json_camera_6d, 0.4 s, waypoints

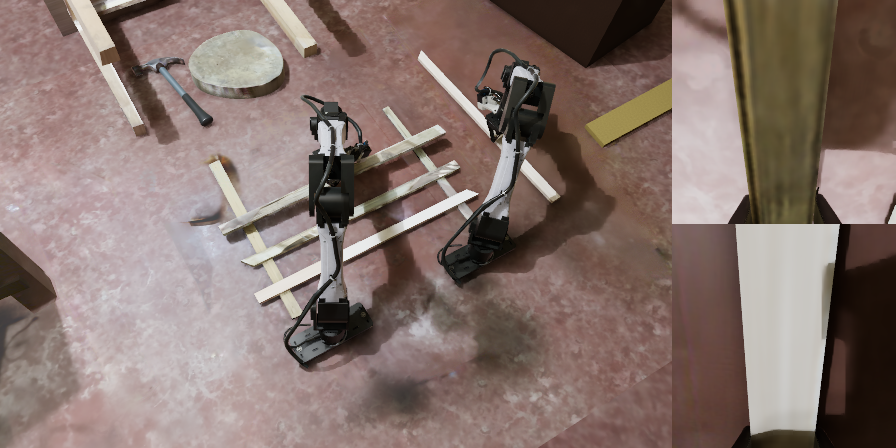R 484 -262 1622, 0 51 86, 86 -44 26, 31. L -14 -124 1495, 0 46 89, 47 78 -40, 32. Camera 1292, 0 -50 -87
{"right": {"position": [0.484, -0.262, 1.622], "rotation": [-0.510, -0.742, 0.435, 0.860, -0.439, 0.258], "gripper": 0.031}, "left": {"position": [-0.014, -0.124, 1.495], "rotation": [0.881, -0.420, 0.220, 0.474, 0.784, -0.401], "gripper": 0.032}}

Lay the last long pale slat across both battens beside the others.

{"right": {"position": [0.484, -0.286, 1.571], "rotation": [-0.510, -0.747, 0.426, 0.860, -0.443, 0.252], "gripper": 0.000}, "left": {"position": [-0.012, -0.101, 1.518], "rotation": [0.877, -0.410, 0.251, 0.481, 0.761, -0.435], "gripper": 0.000}}
